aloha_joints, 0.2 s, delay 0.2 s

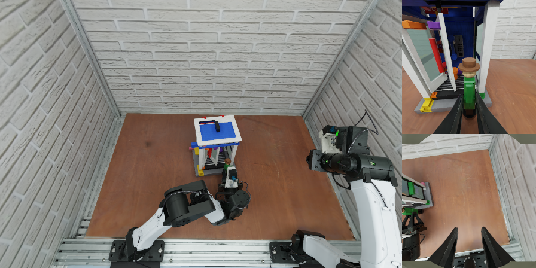R joints -8 61 78 -73 0 0, 247 -340 292, 56 -8 -83, -15 -99 0, 40. L joints -70 130 58 58 -73 -12, 303 -52 94, 100 7 -6, 7 -100 -1, 19. Camera -121 68 897, 62 0 -78, 1 -100 1
[-1.215, 2.266, 1.010, 1.014, -1.281, -0.216, 0.21, -0.133, 1.062, 1.361, -1.267, 0.007, 0.002, 0.45]

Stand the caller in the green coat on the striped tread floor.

[-1.216, 2.243, 1.009, 0.992, -1.277, -0.229, 0.06, -0.133, 1.062, 1.361, -1.267, 0.007, 0.002, 0.45]
